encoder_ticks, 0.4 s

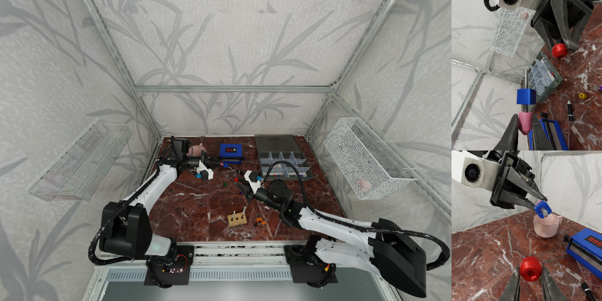R joints 48 72 29 35 -7 0, 249 5 221, 57 82 -12, 82 -57 -2, 20. L joints -10 87 64 -18 71 103, 322 85 256, 7 -97 -21, -46 15 -87, 13. Camera -45 55 798, 63 1 -77, 0 -100 -1
2599,2862,2382,2447,1970,2049,20,1936,3036,2776,1847,2860,3223,13

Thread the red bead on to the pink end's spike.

2594,2906,2412,2583,1999,2077,0,1936,3036,2776,1847,2860,3223,0
